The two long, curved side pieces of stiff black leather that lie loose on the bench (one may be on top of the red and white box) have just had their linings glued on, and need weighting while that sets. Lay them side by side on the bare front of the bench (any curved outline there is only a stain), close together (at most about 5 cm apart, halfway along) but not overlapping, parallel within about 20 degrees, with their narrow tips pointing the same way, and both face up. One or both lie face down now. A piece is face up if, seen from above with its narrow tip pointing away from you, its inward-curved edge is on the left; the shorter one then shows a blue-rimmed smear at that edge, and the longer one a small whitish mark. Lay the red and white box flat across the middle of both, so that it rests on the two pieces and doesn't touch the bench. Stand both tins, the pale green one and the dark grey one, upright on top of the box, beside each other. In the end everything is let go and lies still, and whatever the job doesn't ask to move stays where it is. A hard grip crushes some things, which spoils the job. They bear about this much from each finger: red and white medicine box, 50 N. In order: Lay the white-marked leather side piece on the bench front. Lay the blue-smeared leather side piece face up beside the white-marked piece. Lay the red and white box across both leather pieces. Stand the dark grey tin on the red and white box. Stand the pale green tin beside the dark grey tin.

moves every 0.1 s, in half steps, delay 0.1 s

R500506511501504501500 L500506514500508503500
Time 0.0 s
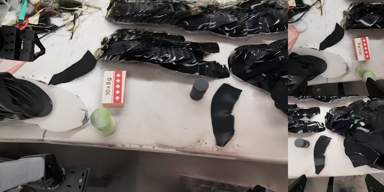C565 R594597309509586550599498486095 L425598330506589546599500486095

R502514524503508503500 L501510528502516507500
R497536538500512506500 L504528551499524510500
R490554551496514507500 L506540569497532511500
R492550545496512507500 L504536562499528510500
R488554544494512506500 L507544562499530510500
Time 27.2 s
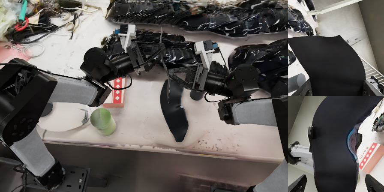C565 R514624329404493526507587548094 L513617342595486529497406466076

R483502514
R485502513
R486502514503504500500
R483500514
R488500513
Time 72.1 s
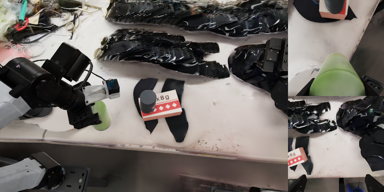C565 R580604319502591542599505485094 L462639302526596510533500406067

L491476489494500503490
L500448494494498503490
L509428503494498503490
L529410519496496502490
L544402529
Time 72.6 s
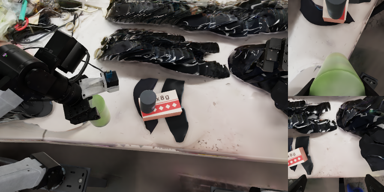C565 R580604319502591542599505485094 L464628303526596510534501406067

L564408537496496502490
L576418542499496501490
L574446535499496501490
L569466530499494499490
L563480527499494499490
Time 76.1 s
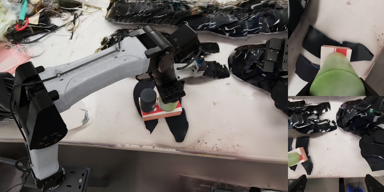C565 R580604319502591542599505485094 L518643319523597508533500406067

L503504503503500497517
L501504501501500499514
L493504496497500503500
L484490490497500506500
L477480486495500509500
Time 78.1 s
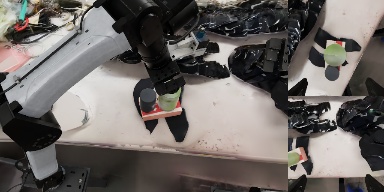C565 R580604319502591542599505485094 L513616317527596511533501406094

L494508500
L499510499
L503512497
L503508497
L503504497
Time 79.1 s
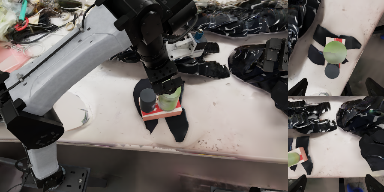C565 R580604319502591542599505485094 L512617317524597508532500405094

hold
hold
hold
hold
hold
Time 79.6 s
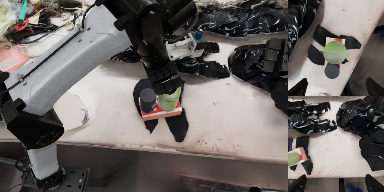C565 R580604319502591542599505485094 L512617317524597508532500405094

hold
hold
hold
hold
hold
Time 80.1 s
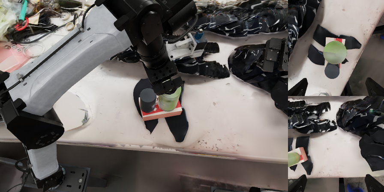C565 R580604319502591542599505485094 L512617317524597508532500405094

done
